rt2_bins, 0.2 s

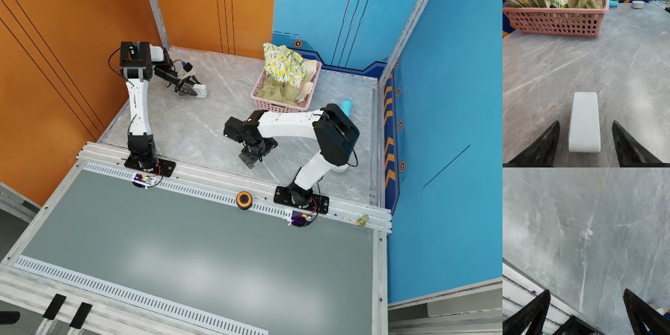R 110 -121 72, 35 -5 -93, 76 -57 32, 89. L 429 265 39, 9 -87 -49, -99 -10 -1, 64. Camera -461 -240 888, 52 14 -84, 26 -97 0

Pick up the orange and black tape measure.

0 111 125 128 125 145 106 7 129 128 129 128 127 128 48
